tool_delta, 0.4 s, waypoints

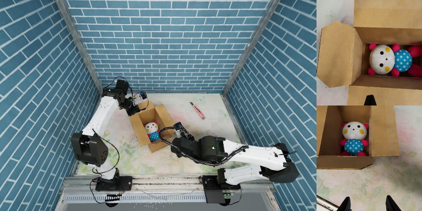R 105 627 281, -27 74 62, 91 -3 42, 40. L -116 633 484, 46 85 27, 48 2 -88, 0. Camera 880, 1 77 64, 100 -1 0

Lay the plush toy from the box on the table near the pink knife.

R558460552503483499522 L429527437528498447500
